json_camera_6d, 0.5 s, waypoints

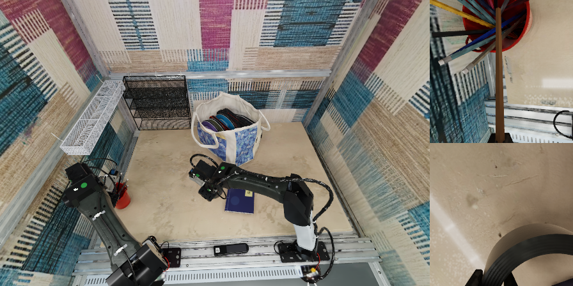R -39 228 830, -28 48 83, 55 -63 55, 18. L -412 232 668, -36 48 80, 93 30 23, 5. Camera 869, 0 -65 -76
{"right": {"position": [-0.039, 0.228, 0.830], "rotation": [-0.788, -0.608, 0.091, 0.549, -0.629, 0.551], "gripper": 0.018}, "left": {"position": [-0.412, 0.232, 0.668], "rotation": [0.127, -0.827, 0.548, 0.926, 0.298, 0.234], "gripper": 0.005}}

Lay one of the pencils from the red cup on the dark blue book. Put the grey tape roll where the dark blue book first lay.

{"right": {"position": [-0.033, 0.215, 0.819], "rotation": [-0.766, -0.639, 0.073, 0.570, -0.622, 0.537], "gripper": 0.000}, "left": {"position": [-0.402, 0.231, 0.664], "rotation": [0.084, -0.860, 0.504, 0.930, 0.249, 0.269], "gripper": 0.000}}
